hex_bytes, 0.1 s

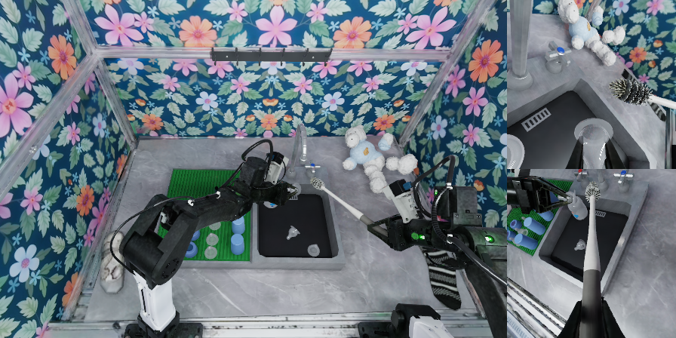R 311 613 323, -49 71 50, 86 30 41, 19. L 128 697 491, 82 43 38, 57 -53 -63, 18. Camera 856, 1 77 63, 100 -1 0

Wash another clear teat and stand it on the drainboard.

7FD7FF806800800800FFF80B8008047FA80B7FBEFE
